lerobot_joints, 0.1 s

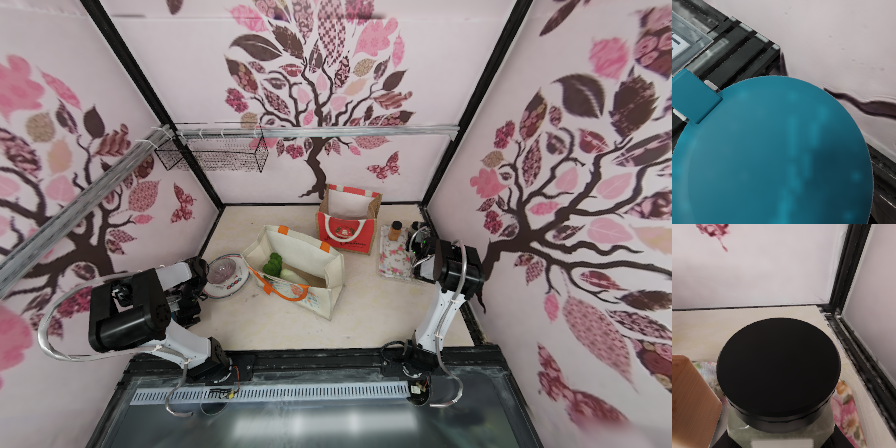R joints -20 122 45 61 -14 -3, 485 -439 61, 96 -9 -27, -10 -100 -1, 43. L joints 23 97 46 -51 -43 -109, 149 499 45, -41 57 -71, 79 61 3, 93. Camera -57 -59 799, 64 -2 -77, -3 -100 0
{"right_j1.pos": -19.8, "right_j2.pos": 121.7, "right_j3.pos": 45.0, "right_j4.pos": 60.8, "right_j5.pos": -14.2, "right_j6.pos": -3.2, "right_grip.pos": 44, "left_j1.pos": 23.2, "left_j2.pos": 96.6, "left_j3.pos": 46.2, "left_j4.pos": -50.8, "left_j5.pos": -43.0, "left_j6.pos": -108.5, "left_grip.pos": 97}

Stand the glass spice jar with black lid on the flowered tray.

{"right_j1.pos": -20.1, "right_j2.pos": 123.2, "right_j3.pos": 43.8, "right_j4.pos": 62.7, "right_j5.pos": -14.7, "right_j6.pos": -3.2, "right_grip.pos": 0, "left_j1.pos": 24.9, "left_j2.pos": 98.2, "left_j3.pos": 44.9, "left_j4.pos": -51.1, "left_j5.pos": -45.8, "left_j6.pos": -107.6, "left_grip.pos": 98}
